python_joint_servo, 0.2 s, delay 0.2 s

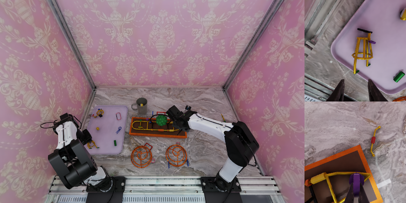R joints 41 100 68 -44 26 62, 319 -132 95, 44 -21 -87, -44 -90 0, 8. L joints 38 82 56 -62 1 -4, 191 446 98, 4 1 -100, 66 -75 2, 37. Camera -120 58 882, 63 0 -78, 0 -100 0
right.servo_j([0.722, 1.738, 1.182, -0.767, 0.462, 1.086])
right.gripper.move(0.008)
left.servo_j([0.657, 1.429, 0.973, -1.074, 0.023, -0.070])
left.gripper.move(0.037)

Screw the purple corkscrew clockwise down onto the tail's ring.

right.servo_j([0.723, 1.741, 1.183, -0.768, 0.467, 1.088])
right.gripper.move(0.029)
